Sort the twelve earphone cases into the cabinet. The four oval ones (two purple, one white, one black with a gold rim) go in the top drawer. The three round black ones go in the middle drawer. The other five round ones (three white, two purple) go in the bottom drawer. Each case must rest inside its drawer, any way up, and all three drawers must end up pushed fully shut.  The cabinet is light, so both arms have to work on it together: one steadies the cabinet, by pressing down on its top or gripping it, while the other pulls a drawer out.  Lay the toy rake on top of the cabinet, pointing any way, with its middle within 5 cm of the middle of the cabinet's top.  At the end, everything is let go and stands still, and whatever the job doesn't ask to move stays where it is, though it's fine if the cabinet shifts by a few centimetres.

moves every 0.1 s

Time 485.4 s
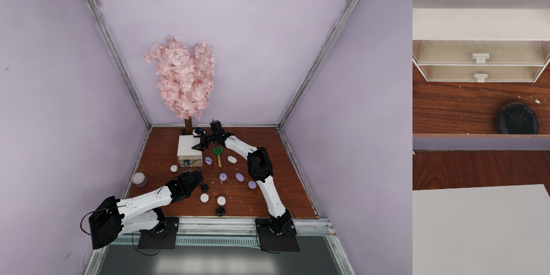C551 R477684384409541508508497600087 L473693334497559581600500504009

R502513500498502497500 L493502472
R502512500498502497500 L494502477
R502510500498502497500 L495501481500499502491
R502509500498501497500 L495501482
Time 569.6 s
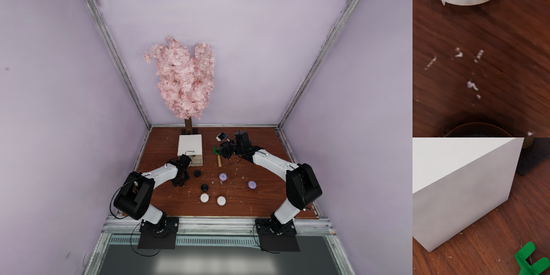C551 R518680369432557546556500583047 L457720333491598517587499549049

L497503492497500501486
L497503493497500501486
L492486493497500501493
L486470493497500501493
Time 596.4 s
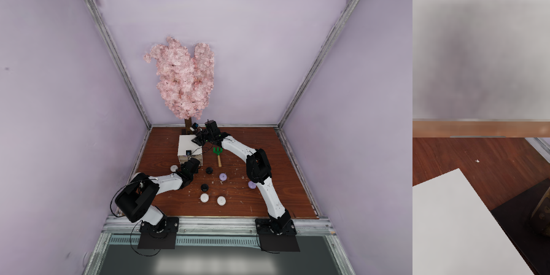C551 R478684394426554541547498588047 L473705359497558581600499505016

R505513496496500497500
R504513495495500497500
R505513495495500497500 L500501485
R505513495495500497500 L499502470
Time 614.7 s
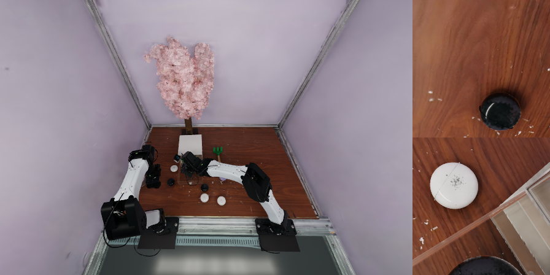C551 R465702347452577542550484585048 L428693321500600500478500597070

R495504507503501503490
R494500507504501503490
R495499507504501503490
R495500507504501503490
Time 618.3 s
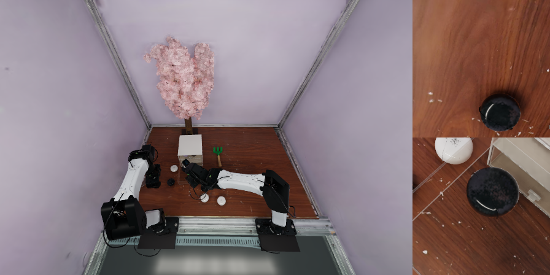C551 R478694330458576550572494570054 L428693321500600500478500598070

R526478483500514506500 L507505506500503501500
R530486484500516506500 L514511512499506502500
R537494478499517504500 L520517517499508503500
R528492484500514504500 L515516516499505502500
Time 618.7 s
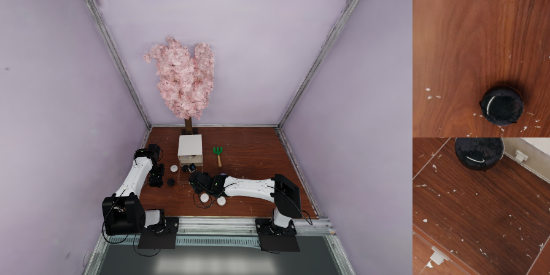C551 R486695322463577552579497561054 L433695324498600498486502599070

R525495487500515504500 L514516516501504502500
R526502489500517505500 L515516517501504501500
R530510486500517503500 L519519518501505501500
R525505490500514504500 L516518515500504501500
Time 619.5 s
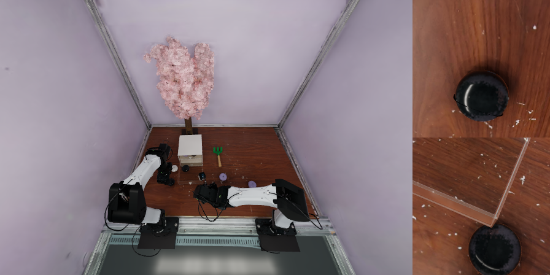C551 R496704314473578556590501543054 L439702330497600500495500600070

R505506503503508502500 L503519501499503499500
R505507503503507501500 L503517501500503499500
R504506504503506501500 L504516500500503498500
R504504504503506501500 L504515500499503498500
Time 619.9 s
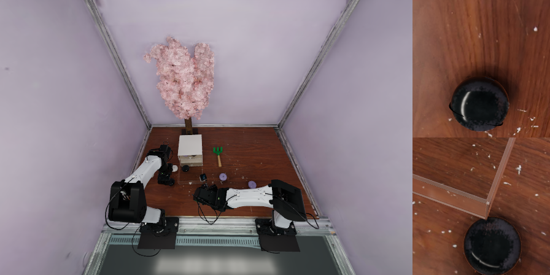C551 R497708314475578557592501538054 L439705330497600501498499600070

R504503504503505500500 L504515500499503498500
R504504503502505500500 L504515500499503498500
R504502503502504500500 L504514498498502498500
R504499504503503500500 L504511498498502498500
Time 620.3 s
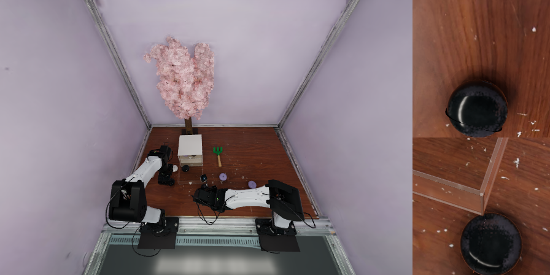C551 R497710313477578558594502535054 L439707331497600501499499600070

R503497504503503500500 L504510498
R503496504503502500500 L504509498
R503496504503502500500 L504509497
R503496504503502499500 L504509497
R503496504503502499500 L504509497
R503496504503502499500 L504509497
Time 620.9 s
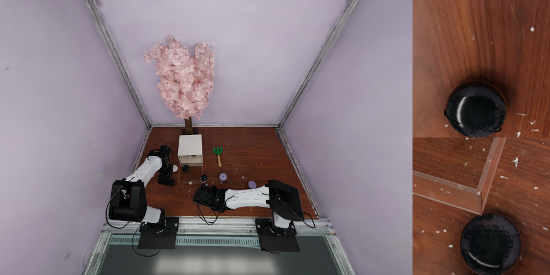C551 R497710313477578558594502534054 L439707331498600501500499600070

R503496504503502499500 L504509497
R503496504503501499500 L503508498
R503495504503501499500 L503505499
R503495504503501499500 L502502500
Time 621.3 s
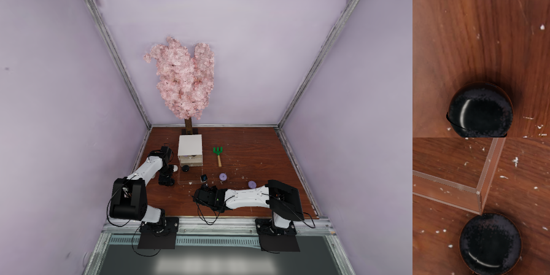C551 R497710313477578558594502534054 L440709330499600500500500600070

R503495504503501499500
R503496504503501499500
R503495504503501499500
R503496503503501499500
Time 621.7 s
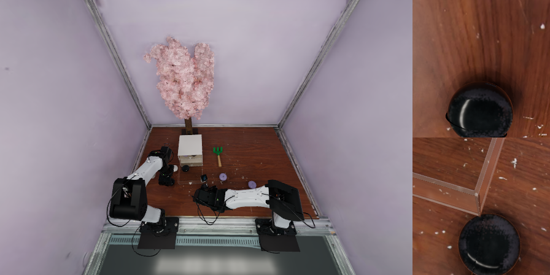C551 R497710314477578558594502534054 L440709330499600500500500600070

R502496503
R503496503
R502496503
R502496503
R502496503
R502496502
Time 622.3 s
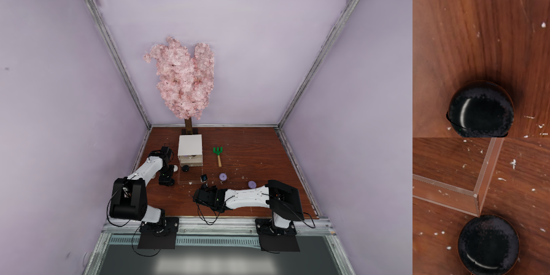C551 R498710314478578559594501534054 L440709330499600500501500600070

R502496502
R502497502
R502497502
R502497502
R502497502
R502497501
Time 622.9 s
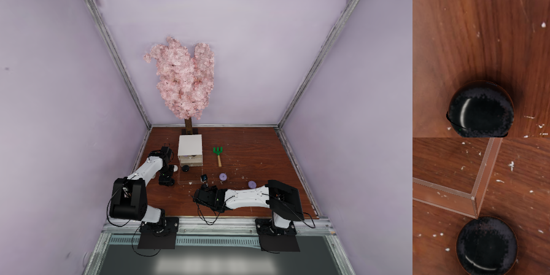C551 R498710314478577560594501534054 L440709330499600500501500600070

R502497501
R501498501
R501498501
R501498500
R501498500
R501498500
R501498500
R501498500
R501498500
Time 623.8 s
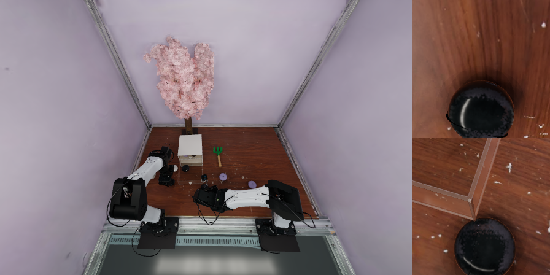C551 R498710314478577560594500533054 L440709330499600500501500600070

R501498500
hold
R500498500
R500498500
R496502510500500501517 L500511500
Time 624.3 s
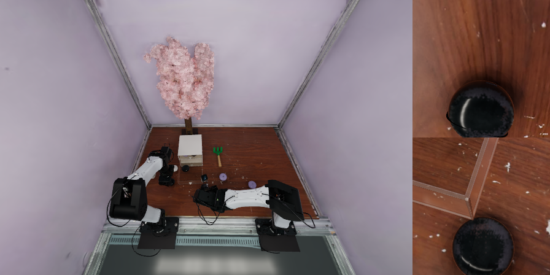C551 R498710314479577560594500533057 L440710330499600500501500600070

R493506518500500501517 L500521501
R492506518500500501510 L500521501
R492513516 L500517504
R490515510 L500511507503500500500
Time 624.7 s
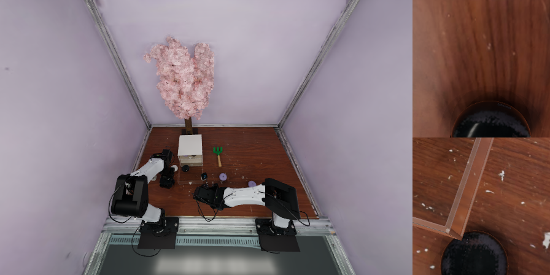C551 R498712318480577561594498533070 L440716329499600498501502600070

R489516508499499503500 L500510506
R491516508 L500510505
R493515507 L500508504
R495515506 L500507504
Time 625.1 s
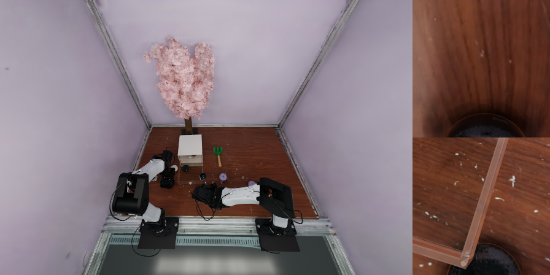C551 R496715319479576562594499533070 L440719330499600499501501600070

R496516505 L500506503
R498517505 L500507502
R498517505 L500507502
R498514504 L500505502
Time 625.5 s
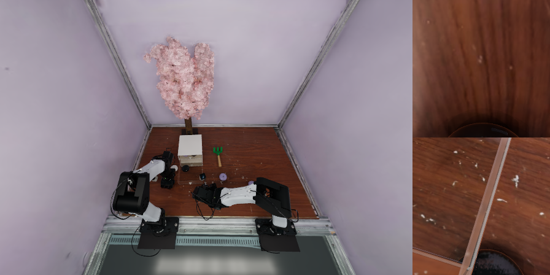C551 R496718320479576562594499533070 L440721330499600499501501600070

R498511503 L500503502
R498509502 L500501502
R499509501
R500509501
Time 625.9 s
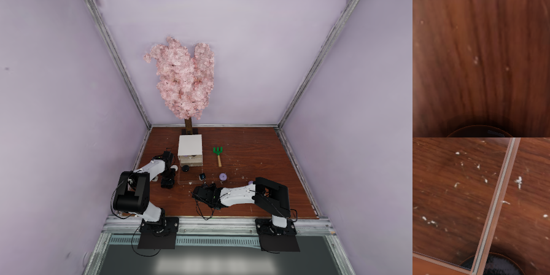C551 R495718321478575562594500533070 L440721330499600500501500600070

R500509501
R500509501
R500509501
R500509501
R500509501
R500508501
R500505501
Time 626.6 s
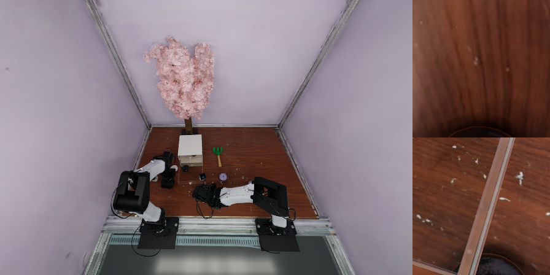C551 R496720321478577561594500533070 L440721330499600500501500600070

R499502500
hold
hold
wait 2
R500500500500500500493 L498485496
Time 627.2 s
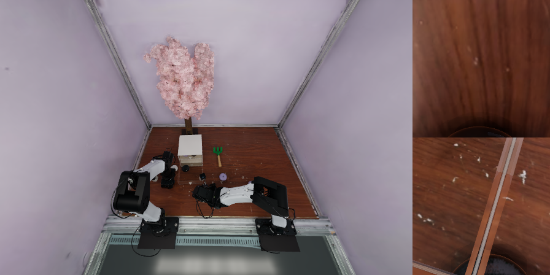C551 R495720321478577560594501534069 L440721330499600499501501600070

R500500500500500500493 L497471492498499500500
R500500500500500500486 L497465490
R500500500500500500486 L496456492500498500500
R500499500500500500486 L495455488
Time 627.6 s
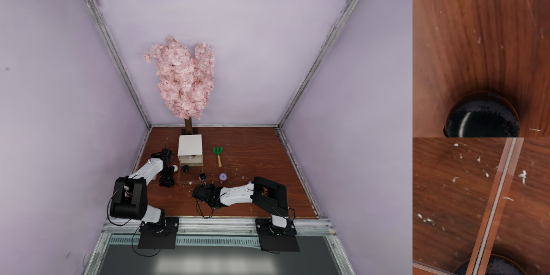C551 R495720321478577560594501534051 L440711330499600501501499600070

R500499500500500500486 L495461487498498501500
R500499500500500500486 L494459488498497501500
R500499500500500500486 L493457486498496501500
R500499501500500500493 L493461488499495501500
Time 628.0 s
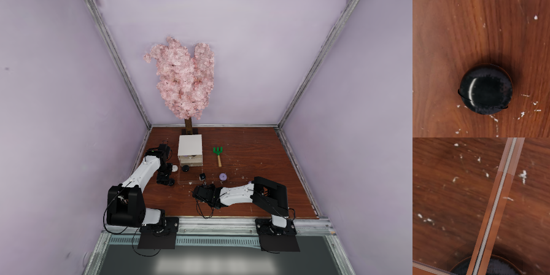C551 R495720321478577560594501534048 L440699329499600502500498600070

R500499500500500500493 L492463486499494500500
R500499500500500500493 L491466483498494500500
R506486498498498496490 L491478483498494500500
R511472497497496492490 L493490484498495500500
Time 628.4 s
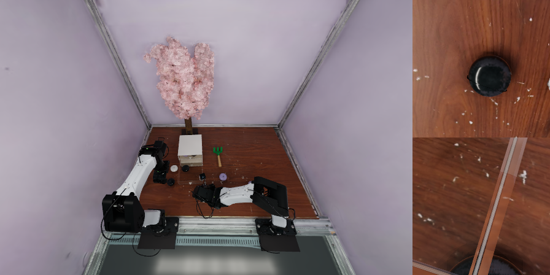C551 R496720321479578559594499534048 L438691327499600502497498600070

R514463495495495490490 L494500485498496500500
R512451495495492491490 L494504488498497500500
R509444495495491492490 L495505489498497500500
R509445495495490492490 L495503492
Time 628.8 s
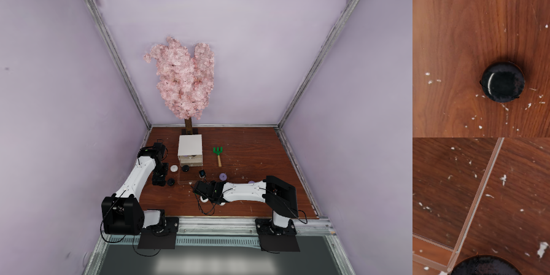C551 R499709320482582554591493541048 L437693324499600499496501600070

R507446496495489492490 L496502494
R505447498495488491490 L496501495
R504449498496488492490 L496500497
R495452505497488492490 L496499498
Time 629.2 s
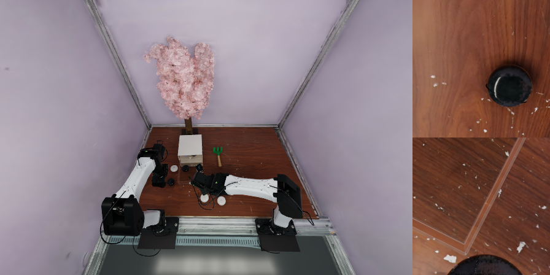C551 R497695321483586548586489550048 L437694323499600498495502600070

R488457510497487492490 L497499499
R488467511497490493490 L497499498
R485488516497489490490 L497499498
R485503518496488487490 L497498498
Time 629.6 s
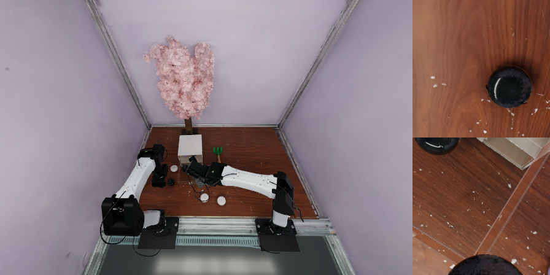C551 R491685327482587545580486559048 L437694322499600499495501600070

R484505518496488489490 L497498499
R484508522497487489490 L497498499
R485509524497486489490 L497498499
R485508523498487490490 L497498499
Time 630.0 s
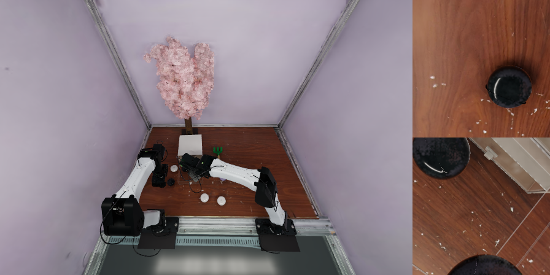C551 R485690336487590541571479568048 L437694323499600499494501600070

R488515524498487489490 L497498499
R494516521498487488490 L498498498
R495515520498487489490 L499499499
R498509514498490492490
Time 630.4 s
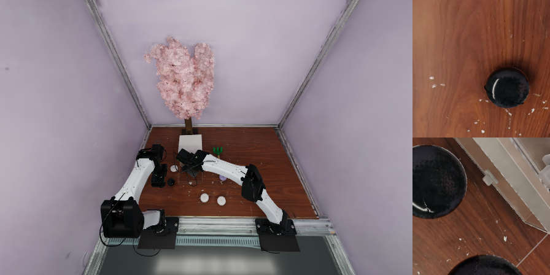C551 R481697344492592538560474575048 L436693322499600500493500600070

R501508508499491493490
R501508503499492494490
R500508502499493495490
R500509502499494495490
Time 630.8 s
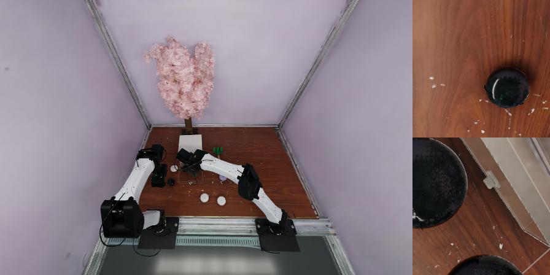C551 R482701345496593537553471580048 L436693322499600500493500600070

R500507503499495496490
R500504504499496497490
R499502504500497498490
R500503504500497498490
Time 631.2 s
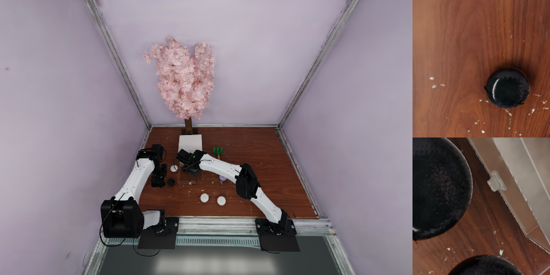C551 R482704346498593536548470582048 L436693322499600500494500600070

R500503502500497498490
R499501502
R499500502
R499499502
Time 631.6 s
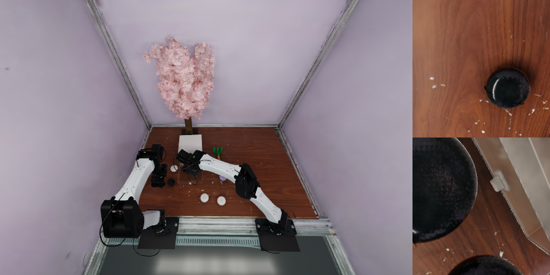C551 R482705346498594535546469583048 L436693322499600500494500600070

R499498502
R499498502
R499498502
R499498502
R499498502
R499498501
R499498501
hold
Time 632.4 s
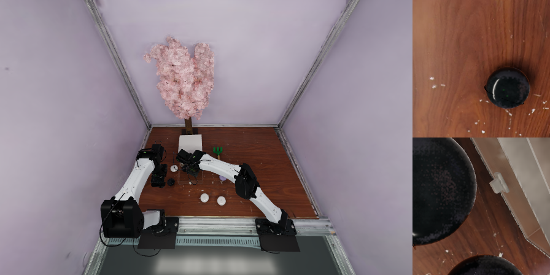C551 R482705347498593535546469583048 L436693322499600500494500600070

hold
hold
R500499501500500500514
R500499500500500500506
R502484500500502501500
